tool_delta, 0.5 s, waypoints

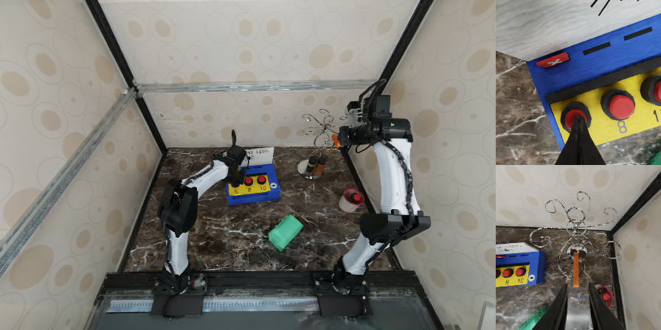R 359 498 561, -2 72 69, 100 -1 5, 27. L -65 768 556, 7 92 38, 98 1 -21, 0. Camera 883, -1 76 65, 100 1 0

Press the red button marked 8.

R500500500500501499501 L524551484499500500501
